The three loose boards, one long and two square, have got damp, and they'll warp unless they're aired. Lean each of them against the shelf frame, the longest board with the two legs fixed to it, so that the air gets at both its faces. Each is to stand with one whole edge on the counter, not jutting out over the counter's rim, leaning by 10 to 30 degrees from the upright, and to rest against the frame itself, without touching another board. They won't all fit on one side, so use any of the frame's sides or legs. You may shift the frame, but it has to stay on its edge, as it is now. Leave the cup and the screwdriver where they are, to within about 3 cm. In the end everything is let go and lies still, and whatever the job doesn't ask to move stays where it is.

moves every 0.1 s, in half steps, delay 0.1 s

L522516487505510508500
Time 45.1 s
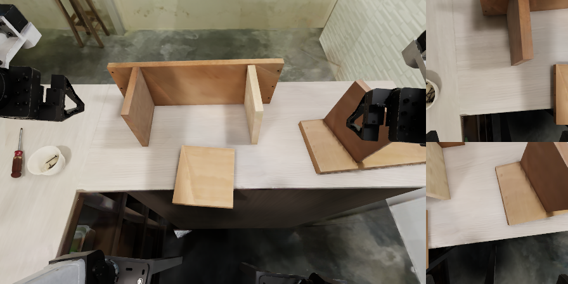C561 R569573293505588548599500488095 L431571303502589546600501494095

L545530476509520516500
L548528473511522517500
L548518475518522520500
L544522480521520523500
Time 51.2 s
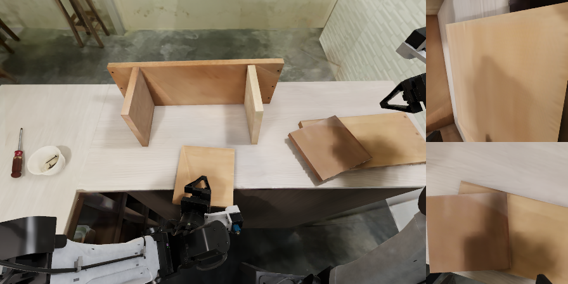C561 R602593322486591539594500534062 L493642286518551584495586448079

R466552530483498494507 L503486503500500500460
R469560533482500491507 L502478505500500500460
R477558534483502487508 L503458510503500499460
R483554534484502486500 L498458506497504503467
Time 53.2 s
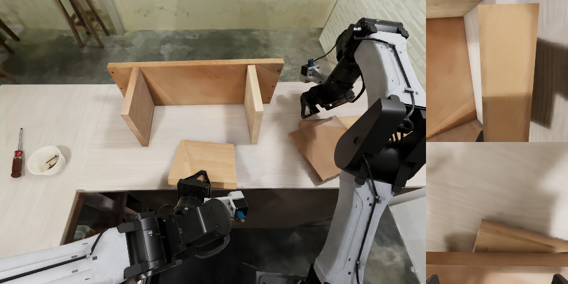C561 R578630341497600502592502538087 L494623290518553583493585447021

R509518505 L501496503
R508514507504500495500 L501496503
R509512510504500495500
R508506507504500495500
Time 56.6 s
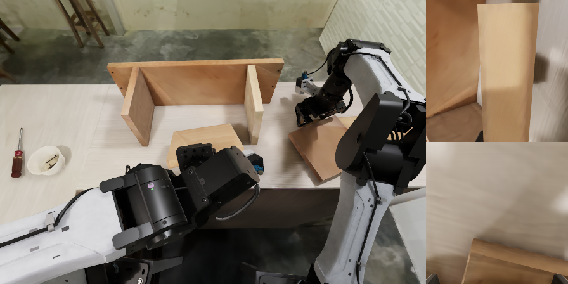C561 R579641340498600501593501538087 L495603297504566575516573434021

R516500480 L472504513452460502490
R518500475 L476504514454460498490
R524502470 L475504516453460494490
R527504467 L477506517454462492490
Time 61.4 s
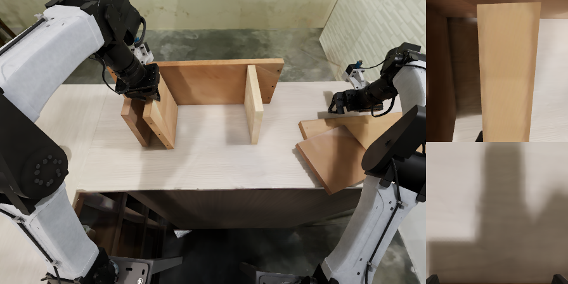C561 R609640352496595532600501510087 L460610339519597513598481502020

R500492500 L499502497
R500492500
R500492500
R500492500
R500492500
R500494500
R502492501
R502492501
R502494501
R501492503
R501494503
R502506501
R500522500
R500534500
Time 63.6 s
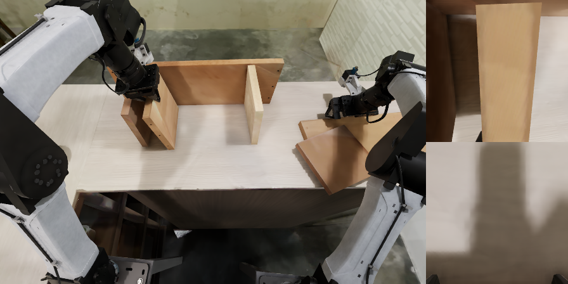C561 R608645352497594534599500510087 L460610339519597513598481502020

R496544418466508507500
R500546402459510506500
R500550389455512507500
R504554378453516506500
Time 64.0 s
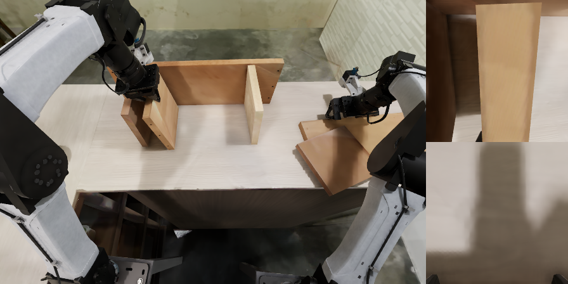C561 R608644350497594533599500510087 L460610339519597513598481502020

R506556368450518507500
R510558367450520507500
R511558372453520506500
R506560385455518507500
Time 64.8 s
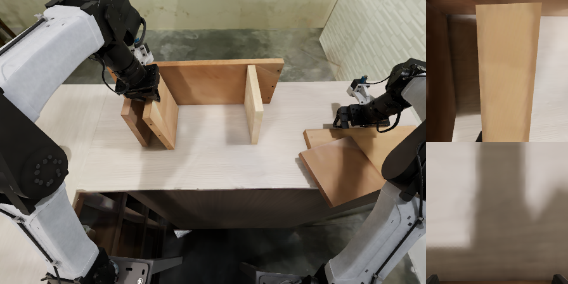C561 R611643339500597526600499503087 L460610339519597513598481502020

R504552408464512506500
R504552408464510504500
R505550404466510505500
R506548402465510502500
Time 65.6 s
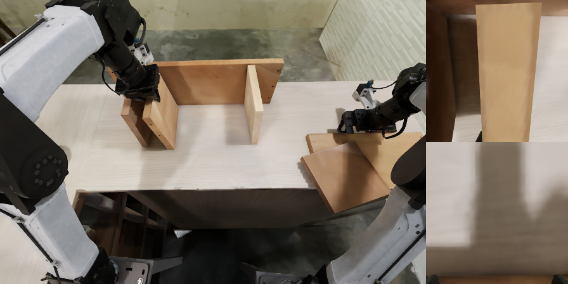C561 R613643334501597525600498501087 L460610339518597512598481502020

R499552427466506505500
R500500500500500500500
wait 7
R501508498490500503500 L499502502500500500514
R500516500482498504500 L499502502500500500506
R500524500475498504500 L489492502501500513507
R492542497473498505500 L479480505503500527500
R484546479470498506500 L474476507503500537500
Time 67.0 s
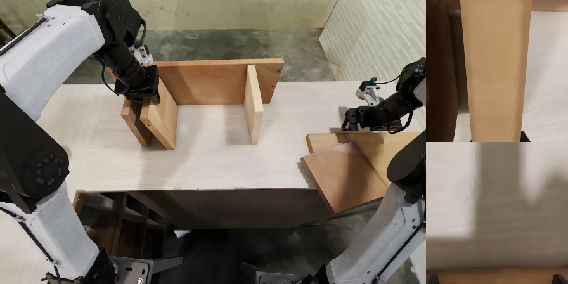C561 R615641334503598520600497500087 L459610338517598511598482503027

R484540468473498505500 L478482502503502544500
R480536456470498506500 L482490498501500532500
R480538446468498505500 L482492496499500521500
R478540439466498507500 L478462501507498509500
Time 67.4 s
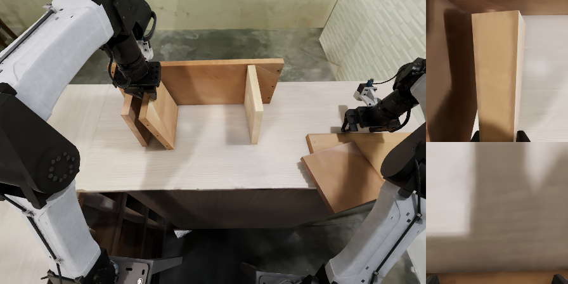C561 R616643333503599513600497500087 L457607339499599512600501501027

R478540432463498508500 L477436504514498503500
R478542432461498507500 L482440504515498501500
R478540428463498508500 L483424505522498499500
R478540428465498508500 L489410500529500498500
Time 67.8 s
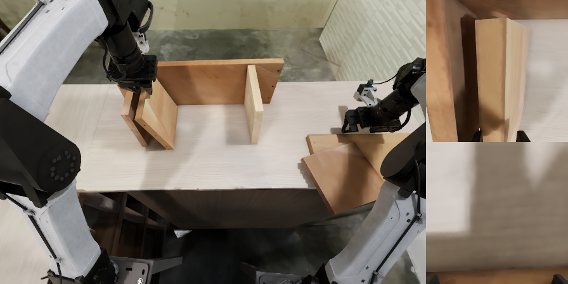C561 R616642332503599512600497500087 L455602339497599514600503502027

R478540432468498507500 L491404501531500497500
R477536436469498508500 L489398483533502497511
R477534440471498509500 L485408465529504498511
R480530446473500509500 L488436470522504499506
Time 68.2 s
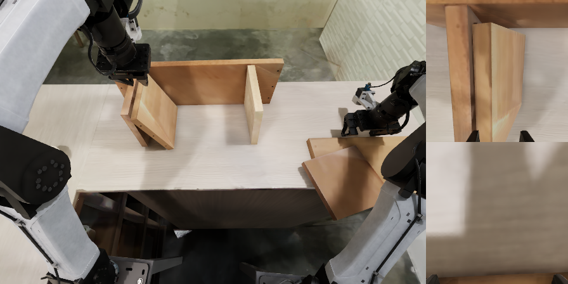C561 R616644330504600508600496501087 L454593338498598522600502502032

R480528450476500508500 L488448468520506499511
R480528450476500508500 L488460474517506500511
R480526450476500508500 L489462472515506499506
R480526450476500508500 L491462484517506500500
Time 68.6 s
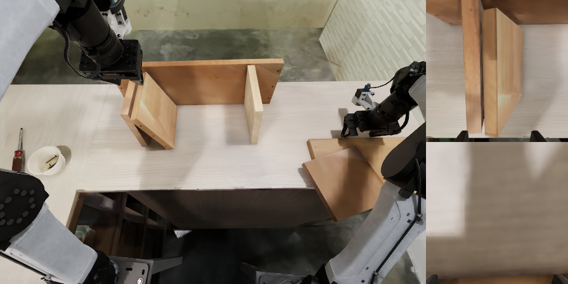C561 R616644329504600507600496501087 L453585331499596528600501501048

R480528450476500508500 L492462488517506500511
R480528450476500508500 L492468488515504499511
R480528450476500508500 L492472488515504499506
R480526450476500508500 L492472488515504499500
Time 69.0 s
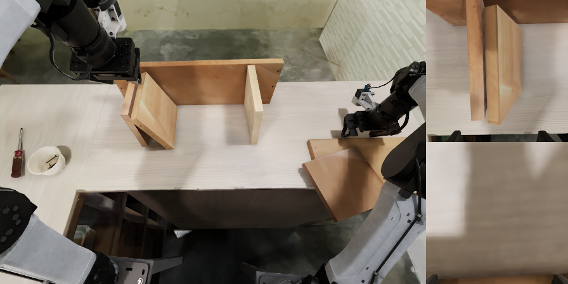C561 R616644329504600507600496501087 L452582328499595531600501500059

R479526452476500508500 L493470491515504499500
R479526452476500508500 L492470493515504499500
R479526452476500508500 L493472491515504499500
R479526452476500508500 L492476493513504499500
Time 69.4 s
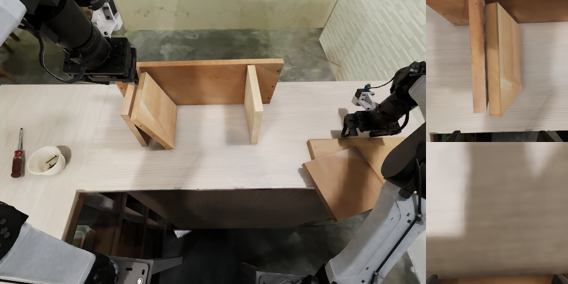C561 R616644329504600507600496501087 L452580326500594533600501499059

R481526453476500508500 L494478498513504499500
R481526454478500509500 L495480502513502500500
R481522459479500509500 L497484503511502500500
R484520468484500509500 L497484503511502500500
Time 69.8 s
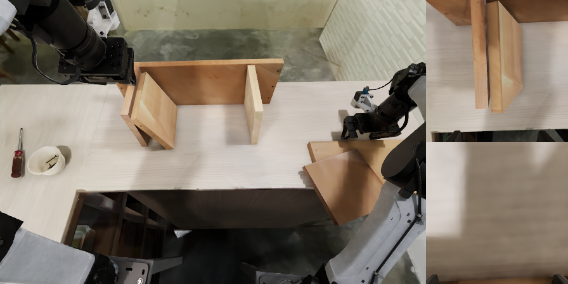C561 R615645326504600503600496502087 L451579325500594534600501498059

R487516478488500508500 L497484503511502500500
R490516488493502506500 L497486503511502500500
R491516495496502505500 L499488504509502499500
R494514498 L498494506
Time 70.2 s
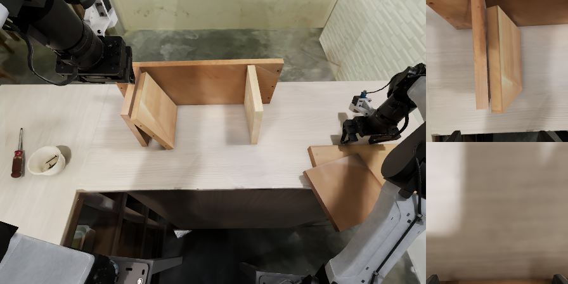C561 R614645323502600497600498502087 L451577324500593537600501497059

R496514500 L498500506
R496512500 L499504504
R497508503 L500504500
R498504506
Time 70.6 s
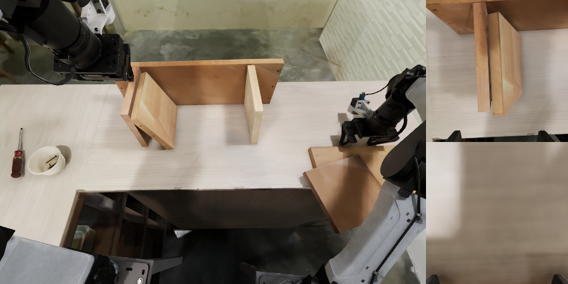C561 R613646322501600496600499502087 L451576325500592539600501497059

R500502506
R500502506
R502500507
R502500507
R502500507
R502452511508506503500
R503404516511512506500
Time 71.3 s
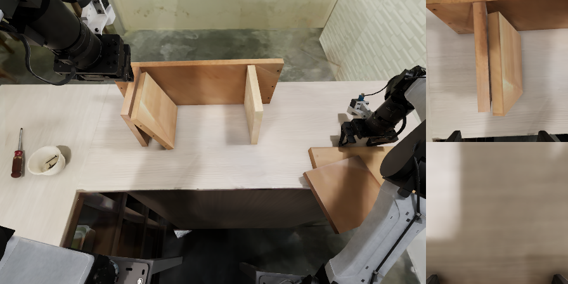C561 R613647322500600495600500501087 L451576325500592539600501497059

R498364506517522511507
R494338500527528512507
R480354478536532513500
R475358469545534512500
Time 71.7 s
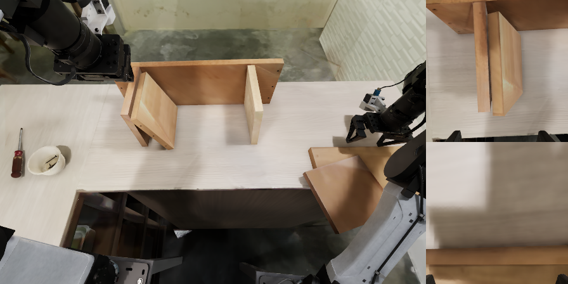C561 R613638319493600494599507491093 L451576325500592539600501497059

R472370466552536509500
R482388479559536502500
R497418508553526496500
R500428511553524494500
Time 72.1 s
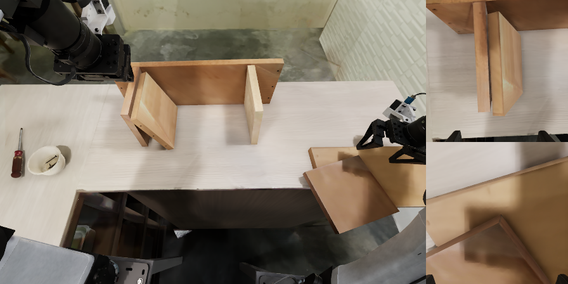C561 R607625304480598503593520470093 L451576325500592539600501497059

R502428507555526495500
R499430508550520493500
R508416503552524491500
R506416500555526490500
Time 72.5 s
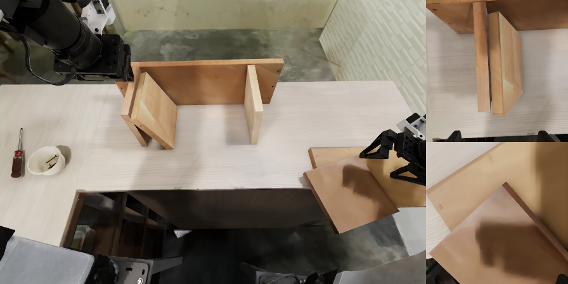C561 R602622295475595515585530456093 L451576325500592539600501497059

R501428503548520492500
R503426492548522490500
R503426491550524491500
R501434496545518489500
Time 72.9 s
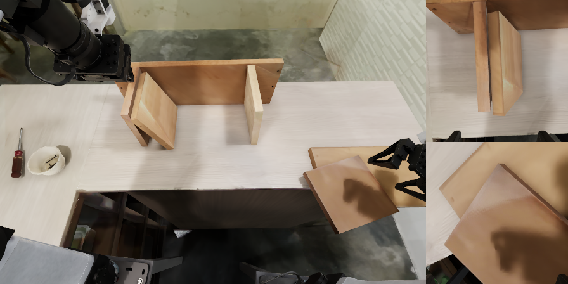C561 R600617287474591532574540446093 L451576325500592539600501497059

R506434489547522489500
R504438484550524491500
R497448467551530495500
R500450460551534493500
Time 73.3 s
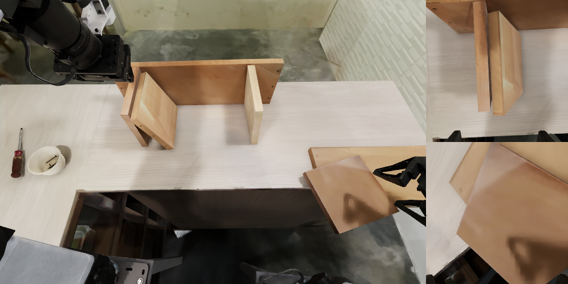C561 R597615279474586544562549439093 L451576325500592539600501497059

R503460463553532490500
R504472461551532489500
R507486462550530486500
R511494464549528484500
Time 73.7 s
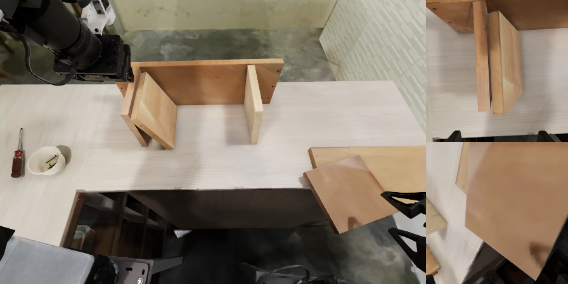C561 R593615265480574564534566433093 L451576325500592539600501497059

R516486485539514476500
R522498491534512472500
R524516494534514472500
R524518492529514474500
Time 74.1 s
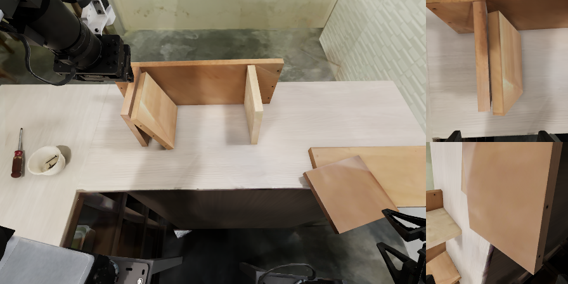C561 R590620259486563576517577439093 L451576325500592539600501497059

R535532498525514473500
R544540508521512467500
R543536510519510466500
R549538518515512465500
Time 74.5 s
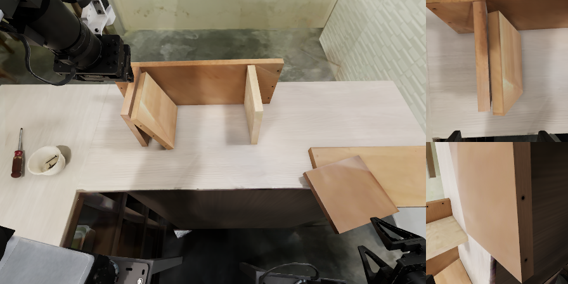C561 R587629257490555583504583445093 L451576325500592539600501497059

R559536526514514462500
R557524542511510464500
R560506552511506464500
R568486542510502461500
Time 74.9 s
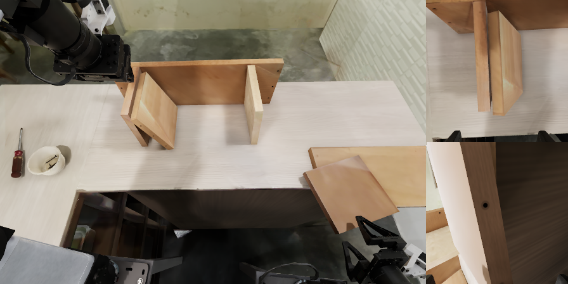C561 R586638260495553584499585447093 L451576325500592539600501497059

R568474540511504459500
R564470541510502461500
R552468543509498463500
R551466534511498464500
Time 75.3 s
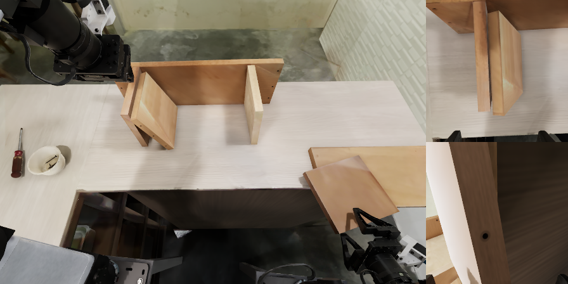C561 R588640265497554584500584446093 L451576325500592539600501497059

R553466530511500466500
R548466531511498466500
R545466534509496463500
R545466534509496463500
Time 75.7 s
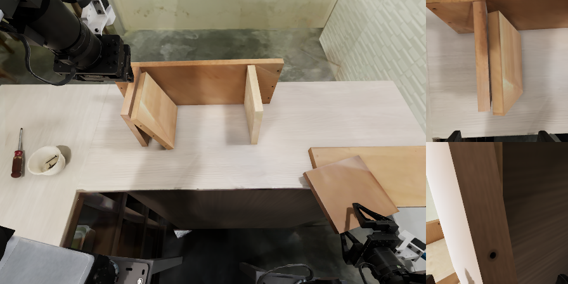C561 R588640268498553585498584447093 L451576325500592539600501497059

R545466534509496463500
R548466531509496463500
R549464524507496462500
R546464519507496462500
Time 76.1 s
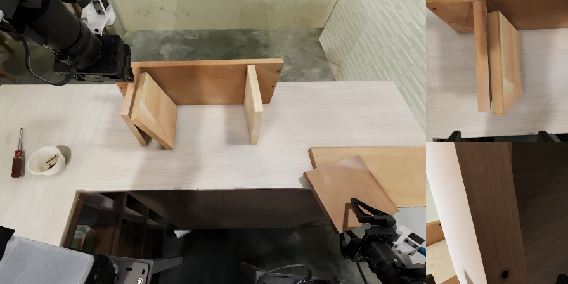C561 R588641270498553585498585447093 L451576325500592539600501497059

R542466518507496462500
R542466518507494462500
R541464517507494462500
R539468515508496467500
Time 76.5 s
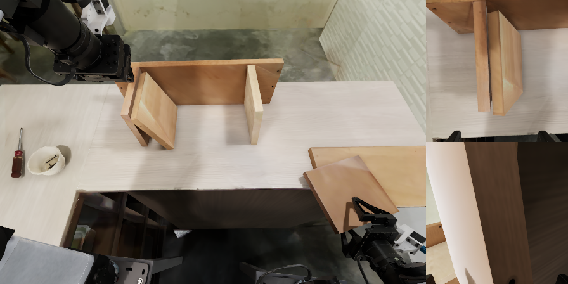C561 R590640271499553585500585447093 L451576325500592539600501497059

R534474511506496472500
R527482508505498481500
R517488506503498486500
R509492503503498492500
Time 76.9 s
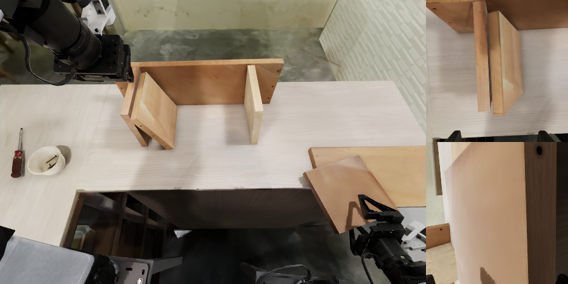C561 R593637272504551586509586449093 L451576325500592539600501497059

R504496501
hold
hold
hold
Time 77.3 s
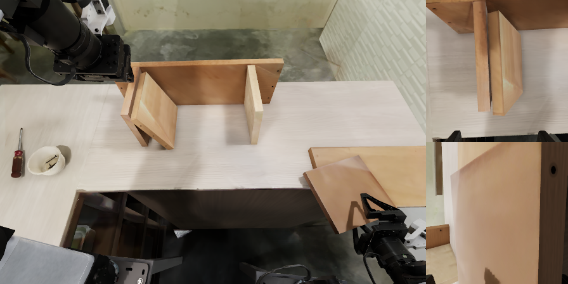C561 R594636273505550586513585450093 L451576325500592539600501497059

hold
R497498503501500503460
R495494507501500503460
R495490507501500503460
